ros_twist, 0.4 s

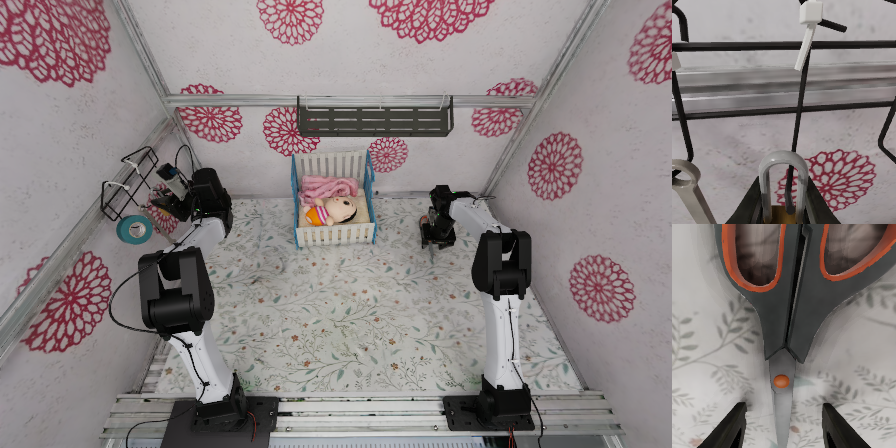R 490 -281 17, 8 -1 -100, -6 -100 1, 56. L 463 541 291, 13 99 -1, 99 -13 -2, 28. Camera -57 52 804, 64 1 -77, 0 -100 -1

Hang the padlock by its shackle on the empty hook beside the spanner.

right_twist: {linear: {x: 0.002, y: 0.000, z: -0.012}, angular: {x: 0.00, y: 0.00, z: 0.00}}
right_gripper: {position: 0.055}
left_twist: {linear: {x: -0.002, y: -0.001, z: -0.001}, angular: {x: 0.00, y: 0.00, z: 0.00}}
left_gripper: {position: 0.000}
